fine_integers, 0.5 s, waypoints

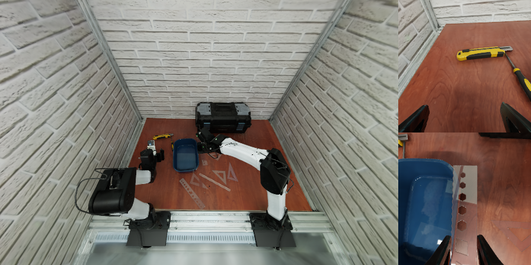R 374 42 111, 44 25 -86, 22 -96 -17, 30. L 374 362 76, 86 22 -45, 18 -97 -13, 89. Camera -48 65 799, 63 0 -78, 0 -100 1
37422,4231,11121,-28230,-2487,-6938,2981,37434,36164,7618,-25091,-1302,-15153,8880

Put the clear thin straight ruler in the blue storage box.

37704,13134,11285,-28429,-807,-6985,2415,37440,36164,7630,-25088,-1302,-15159,8880
